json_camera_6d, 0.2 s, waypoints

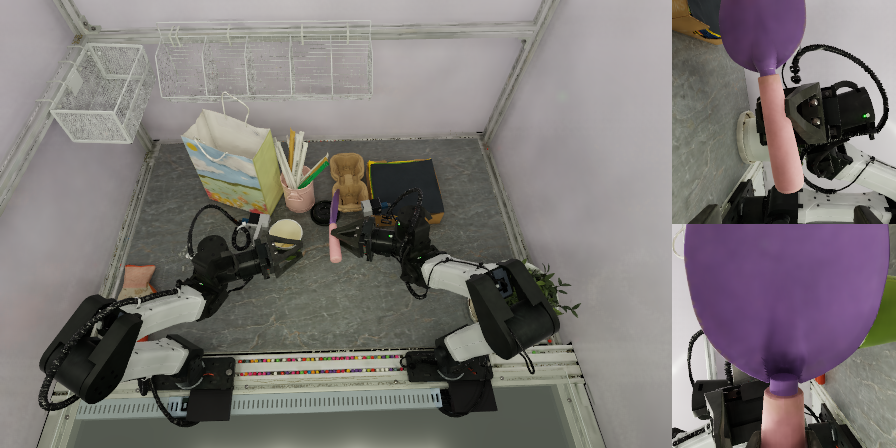R 3 26 887, -96 -13 23, 13 55 82, 21. L -88 60 851, 94 -25 21, 10 -42 -90, 65. Camera 955, 0 -53 -85
{"right": {"position": [0.003, 0.026, 0.887], "rotation": [0.237, -0.822, 0.517, 0.126, 0.554, 0.823], "gripper": 0.021}, "left": {"position": [-0.088, 0.060, 0.851], "rotation": [-0.316, -0.875, 0.368, 0.096, -0.415, -0.905], "gripper": 0.065}}

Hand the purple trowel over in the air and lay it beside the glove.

{"right": {"position": [-0.015, -0.001, 0.853], "rotation": [0.219, -0.897, 0.385, 0.006, 0.396, 0.918], "gripper": 0.000}, "left": {"position": [-0.075, 0.052, 0.827], "rotation": [-0.275, -0.888, 0.369, 0.021, -0.389, -0.921], "gripper": 0.065}}
